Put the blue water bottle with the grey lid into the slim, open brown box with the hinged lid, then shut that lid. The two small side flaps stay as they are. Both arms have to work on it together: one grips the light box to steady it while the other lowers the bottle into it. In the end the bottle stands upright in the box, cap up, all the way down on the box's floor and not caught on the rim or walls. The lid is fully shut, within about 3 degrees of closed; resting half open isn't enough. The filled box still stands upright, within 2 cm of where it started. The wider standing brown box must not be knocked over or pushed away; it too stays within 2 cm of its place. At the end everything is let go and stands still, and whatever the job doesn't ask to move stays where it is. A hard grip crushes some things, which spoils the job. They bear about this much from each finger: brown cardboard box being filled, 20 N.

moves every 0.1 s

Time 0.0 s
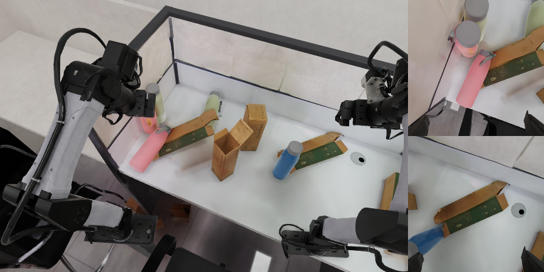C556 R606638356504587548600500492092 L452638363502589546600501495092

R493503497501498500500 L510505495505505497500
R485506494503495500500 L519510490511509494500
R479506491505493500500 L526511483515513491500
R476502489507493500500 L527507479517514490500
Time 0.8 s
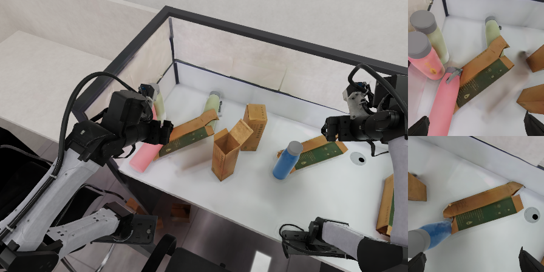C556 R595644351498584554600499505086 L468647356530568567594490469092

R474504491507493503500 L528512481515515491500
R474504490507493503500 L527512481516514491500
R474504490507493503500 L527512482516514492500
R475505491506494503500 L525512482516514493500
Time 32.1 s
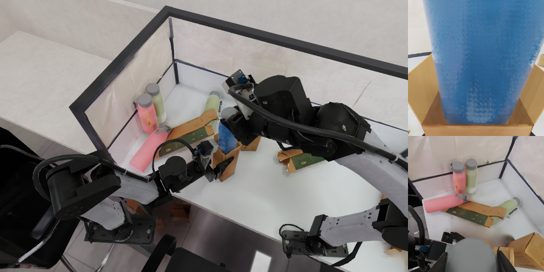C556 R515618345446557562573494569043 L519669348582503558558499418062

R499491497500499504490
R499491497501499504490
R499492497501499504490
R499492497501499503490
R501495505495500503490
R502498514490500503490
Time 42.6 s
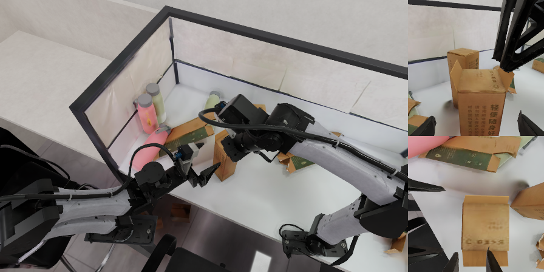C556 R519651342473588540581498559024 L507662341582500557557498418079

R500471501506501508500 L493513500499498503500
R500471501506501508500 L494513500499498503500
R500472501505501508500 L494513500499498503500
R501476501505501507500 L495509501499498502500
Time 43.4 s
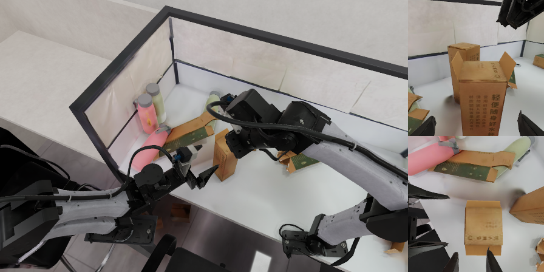C556 R519643342467583544581501558024 L505665340582502558558499418079

R499502501 L499502501
R499502501 L500502501
R499502501
R499502501
R499502501
R499503501
R499502501
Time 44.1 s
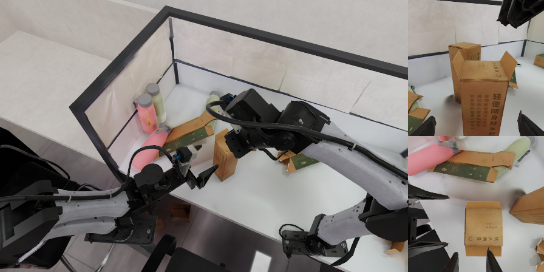C556 R519644342468584544581501558024 L505665341581502558558499419079

R500502500
hold
hold
hold
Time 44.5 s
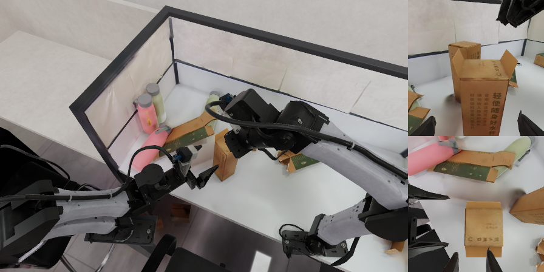C556 R519644342468584544581501558024 L505665341581503558558499419079

hold
hold
hold
hold
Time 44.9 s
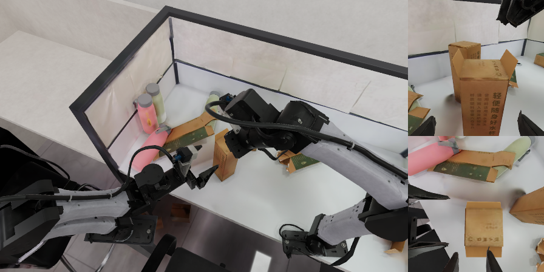C556 R519644342468584544581501558024 L505665341581503558558499419079

hold
hold
hold
hold
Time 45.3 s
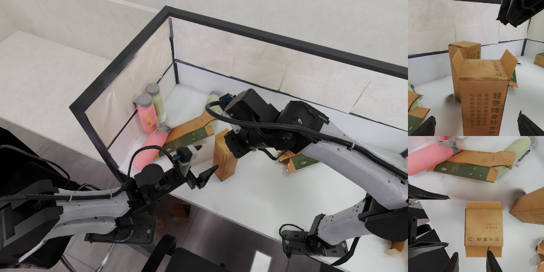C556 R519644342468584544581501558024 L505665341581503558558499419079

hold
hold
hold
hold
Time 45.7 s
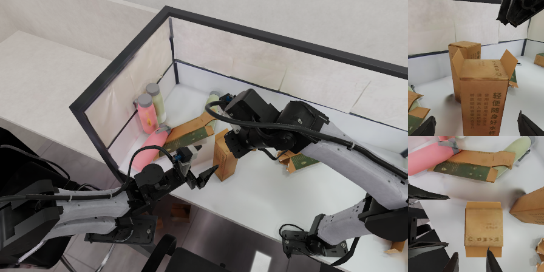C556 R519644342468584544581501558024 L505665341581503558558499419079

done
